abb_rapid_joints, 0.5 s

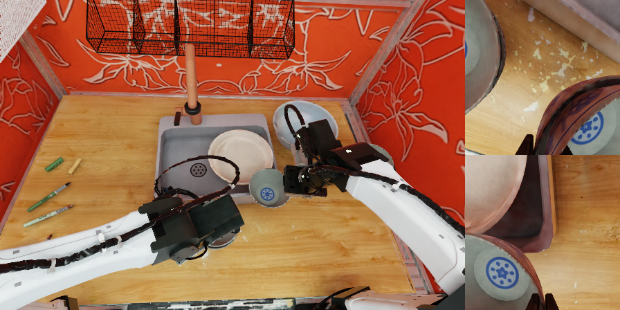R joints 17 82 65 -55 -4 21, 290 -200 132, 26 16 -95, -3 -99 -17, 6. L joints -65 91 70 -59 -14 -95, 173 37 122, 30 -5 -95, 50 -84 20, 17. Camera 0 0 717, 56 -7 -83, -3 -100 7
T_ROB_R: MoveAbsJ [17.4,81.7,64.6,-55.3,-3.6,20.9], vmax, fine, tool0;
T_ROB_R: g_MoveTo 5.7;
T_ROB_L: MoveAbsJ [-64.9,90.7,69.5,-58.8,-14.2,-95.4], vmax, fine, tool0;
T_ROB_L: g_MoveTo 17.1;

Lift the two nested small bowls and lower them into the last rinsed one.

T_ROB_R: MoveAbsJ [25.8,78.9,61.2,-55.4,-3.2,28.2], vmax, fine, tool0;
T_ROB_R: g_MoveTo 0.0;
T_ROB_L: MoveAbsJ [-56.5,81.0,74.8,-67.7,-12.5,-86.8], vmax, fine, tool0;
T_ROB_L: g_MoveTo 0.0;
